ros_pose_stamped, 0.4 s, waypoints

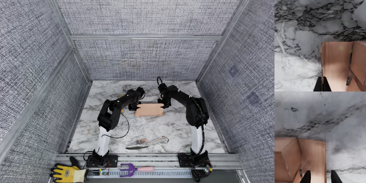R 390 -139 39, 4 7 -100, 5 -100 -7, 29. L 372 91 36, 12 1 -99, 4 -100 -1, 2. Camera -124 72 881, 64 0 -77, 0 -100 0
right_pose: {position: {x: 0.3897, y: -0.1394, z: 0.0388}, orientation: {x: -0.999, y: -0.023, z: -0.019, w: 0.034}}
right_gripper: {position: 0.0294}
left_pose: {position: {x: 0.3719, y: 0.0913, z: 0.0358}, orientation: {x: -0.998, y: -0.019, z: -0.061, w: 0.004}}
left_gripper: {position: 0.0019}

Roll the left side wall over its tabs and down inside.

right_pose: {position: {x: 0.3935, y: -0.1063, z: 0.0563}, orientation: {x: -0.980, y: -0.018, z: -0.028, w: 0.198}}
right_gripper: {position: 0.0603}
left_pose: {position: {x: 0.3736, y: 0.0934, z: 0.0365}, orientation: {x: -0.998, y: -0.022, z: -0.064, w: 0.007}}
left_gripper: {position: 0.0000}
